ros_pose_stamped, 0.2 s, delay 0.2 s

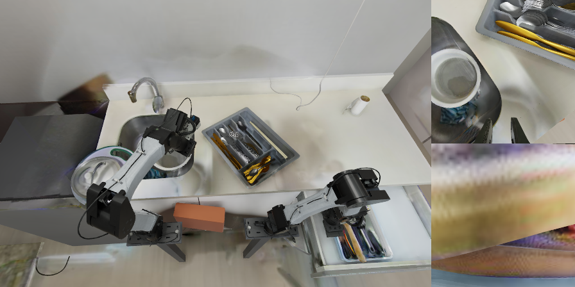R 32 -524 57, 1 -18 -98, -100 0 -1, 91. L 290 80 365, 39 -29 -87, -58 -81 0, 20. Camera -196 -1 1122, 55 -3 -84, -5 -100 0
right_pose: {position: {x: 0.0316, y: -0.5245, z: 0.0565}, orientation: {x: 0.704, y: -0.705, z: 0.065, w: 0.060}}
right_gripper: {position: 0.0910}
left_pose: {position: {x: 0.2895, y: 0.0800, z: 0.3654}, orientation: {x: 0.921, y: -0.296, z: 0.240, w: 0.080}}
left_gripper: {position: 0.0199}

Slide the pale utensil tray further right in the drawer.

right_pose: {position: {x: 0.0336, y: -0.6114, z: 0.0633}, orientation: {x: 0.701, y: -0.701, z: 0.093, w: 0.091}}
right_gripper: {position: 0.0919}
left_pose: {position: {x: 0.2894, y: 0.0800, z: 0.3654}, orientation: {x: 0.921, y: -0.296, z: 0.240, w: 0.079}}
left_gripper: {position: 0.0206}
